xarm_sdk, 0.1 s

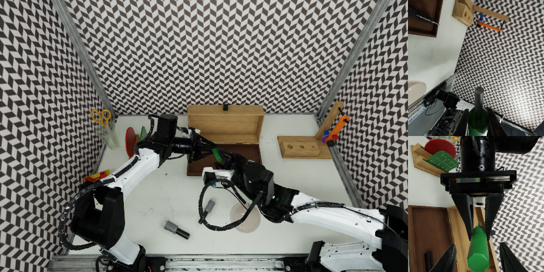R 284 17 265, 80 57 -19, 37 -22 90, 50. L 332 33 253, 6 -96 -27, 33 -23 92, 22. Camera -119 57 879, 63 1 -77, 0 -100 -2
right.set_servo_cartesian([284.3, 16.5, 265.1, 101.8, -22.6, 121.1])
right.set_gripper_position(447)
left.set_servo_cartesian([332.5, 32.8, 252.9, 106.2, 17.6, 8.9])
left.set_gripper_position(195)

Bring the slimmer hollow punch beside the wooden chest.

right.set_servo_cartesian([285.2, 17.1, 266.7, 101.7, -22.8, 121.0])
right.set_gripper_position(451)
left.set_servo_cartesian([332.5, 32.8, 252.9, 106.1, 17.5, 8.9])
left.set_gripper_position(0)
